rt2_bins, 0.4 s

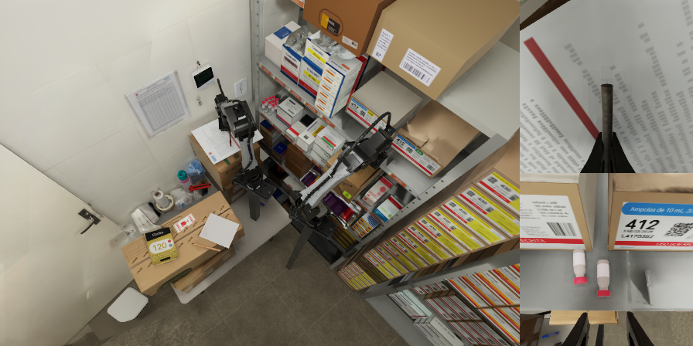R 224 -243 409, 70 -20 -68, -24 -97 4, 36. L 193 445 35, 13 10 -99, 62 -78 0, 7. Camera -493 -194 1407, 37 24 -90, 55 -84 0

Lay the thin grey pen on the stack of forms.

0 128 127 128 128 128 127 156 128 128 128 128 129 128 255
